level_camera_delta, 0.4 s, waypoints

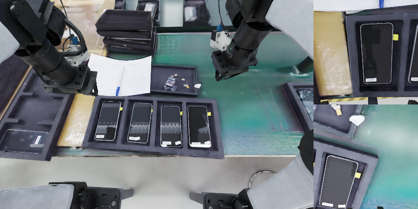R 194 372 300, -1 100 9, 97 -2 25, 24. L -227 361 244, 1 99 13, 100 0 -9, 75. Camera 551, -2 88 48, 100 3 0

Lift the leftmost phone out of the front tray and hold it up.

R424601585480475489499 L526606507467498502499
